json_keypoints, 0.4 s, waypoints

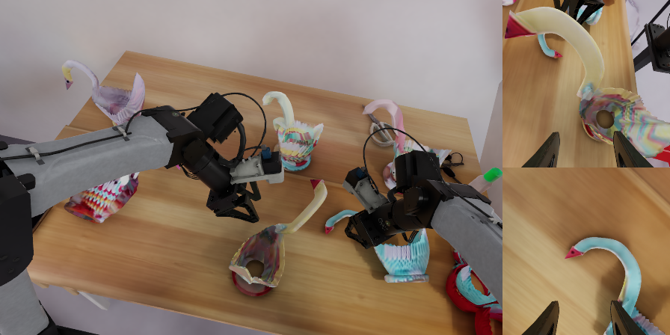R 337 -240 90, 21 23 -95, 65 -76 -4, 51. L 294 -8 160, -11 -73 -68, -98 -6 21, 53. Camera -3 -1 715, 57 2 -82, 18 -98 10
{"right": {"points": [312.1, -267.4, 204.5, 314.0, -213.3, 91.7, 360.2, -266.7, 89.0]}, "left": {"points": [307.1, 79.2, 241.6, 259.0, -10.0, 167.8, 329.9, -5.8, 152.3]}}

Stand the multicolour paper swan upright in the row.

{"right": {"points": [334.5, -256.8, 210.2, 335.0, -226.7, 88.5, 376.1, -285.3, 95.5]}, "left": {"points": [320.1, 45.7, 232.5, 260.5, -40.3, 163.8, 330.5, -48.4, 150.6]}}
